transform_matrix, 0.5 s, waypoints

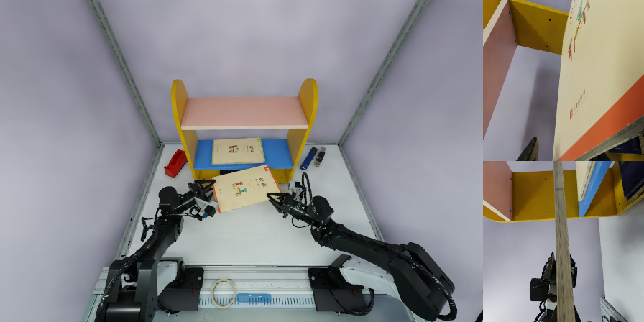R 248 -51 228, 52 85 -4, -3 -3 -100, 7. L 292 172 232, 62 -78 -5, -19 -8 -98, 39. Camera -126 65 894, 64 -1 -77, 0 -100 1
right matrix: 0.852 -0.032 0.522 0.248 -0.523 -0.027 0.852 -0.051 -0.013 -0.999 -0.040 0.228; gripper: 0.007
left matrix: -0.763 -0.186 0.619 0.292 -0.616 -0.082 -0.784 0.172 0.196 -0.979 -0.052 0.232; gripper: 0.039

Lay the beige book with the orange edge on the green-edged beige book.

right matrix: 0.815 -0.025 0.580 0.273 -0.580 0.007 0.815 -0.045 -0.024 -1.000 -0.009 0.247; gripper: 0.000
left matrix: -0.709 -0.197 0.678 0.262 -0.674 -0.093 -0.732 0.216 0.208 -0.976 -0.067 0.225; gripper: 0.092
